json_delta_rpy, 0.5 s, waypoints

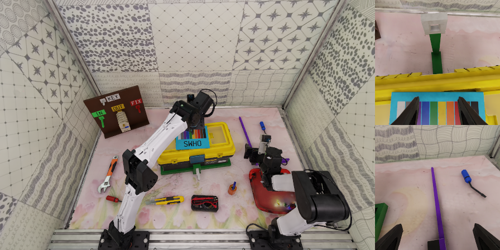R 393 -299 85, 92 0 -38, -2 -100 -7, 93. L 434 24 228, 55 2 -83, 4 -100 0, 51. Camera -107 29 895, 62 2 -78, 0 -100 -2

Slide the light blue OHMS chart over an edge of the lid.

{"left": {"position": {"x": 11.1, "y": 2.3, "z": -7.0}, "rotation": {"roll": 0.4, "pitch": 0.2, "yaw": 0.2}}}
